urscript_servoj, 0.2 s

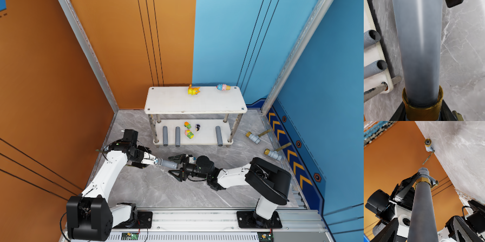R joints 57 101 38 54 -16 118, 213 117 155, 28 95 -15, -53 2 -85, 75. L joints -3 71 54 -54 21 103, 255 228 137, 27 -37 -89, -88 27 -38, 40. Camera -124 53 893, 65 1 -76, 0 -100 -1
servoj([1.0028, 1.7598, 0.6704, 0.9436, -0.2816, 2.0637]) # right
rq_move(56) # right
servoj([-0.0544, 1.2431, 0.9357, -0.9445, 0.3660, 1.8059]) # left
rq_move(148) # left

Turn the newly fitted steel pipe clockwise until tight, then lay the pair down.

servoj([0.9993, 1.7668, 0.6771, 0.9374, -0.2728, 2.0504]) # right
rq_move(53) # right
servoj([-0.0485, 1.2506, 0.9372, -0.9414, 0.3161, 1.7820]) # left
rq_move(255) # left
